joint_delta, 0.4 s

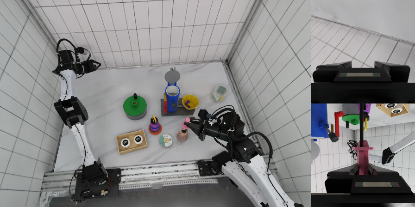R joints 23 26 35 -28 -34 -12, 164 -135 263, 51 82 -27, -85 52 -1, 21. L joints 14 146 144 -46 45 0, 624 340 175, 63 -57 -53, 28 80 -53, 47. Camera -121 13 933, 50 -2 -86, -7 -100 -2

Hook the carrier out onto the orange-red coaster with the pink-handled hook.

R505493477520530512487 L500500500500500500499
